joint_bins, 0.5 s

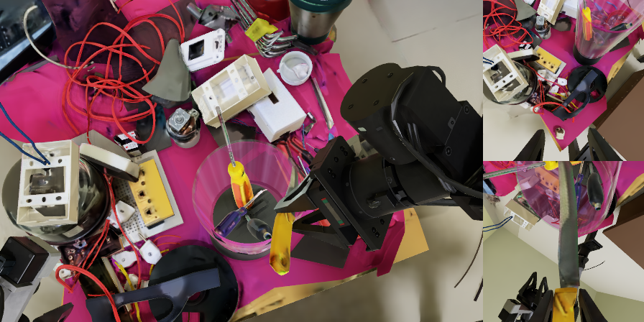R joints 48 109 139 -85 -23 107, 231 -31 362, 5 65 -76, -77 -46 -45, 27. L joints -27 67 95 -84 11 15, 200 255 335, 39 -40 -83, -71 -70 1, 44. Camera 142 48 863, 31 -7 -95, -21 -98 0

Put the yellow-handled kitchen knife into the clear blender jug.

109 140 87 158 93 140 0 128 128 128 128 128 128 125
